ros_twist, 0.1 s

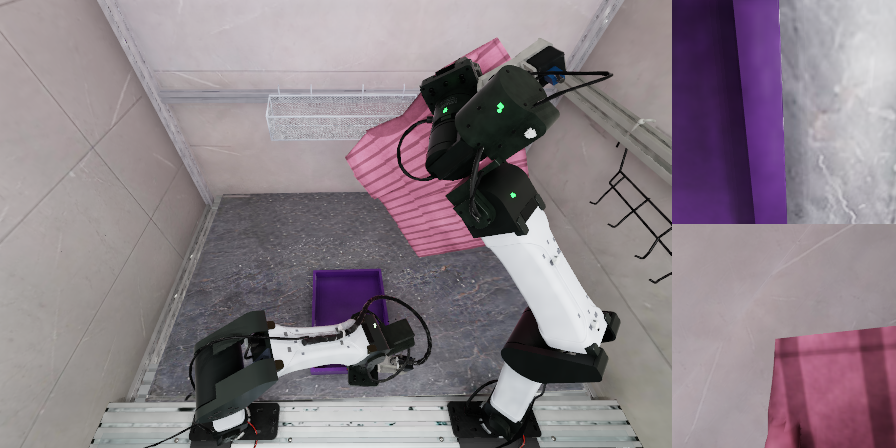R 388 -125 637, 93 -28 22, 0 -62 -78, 11. L 103 4 39, -1 -2 -100, -100 4 1, 40. Camera -51 68 801, 64 0 -77, -1 -100 0

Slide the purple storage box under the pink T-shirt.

right_twist: {linear: {x: 0.000, y: 0.000, z: 0.000}, angular: {x: 0.00, y: 0.00, z: 0.00}}
right_gripper: {position: 0.000}
left_twist: {linear: {x: 0.081, y: -0.101, z: 0.031}, angular: {x: -0.30, y: -0.53, z: -0.09}}
left_gripper: {position: 0.040}
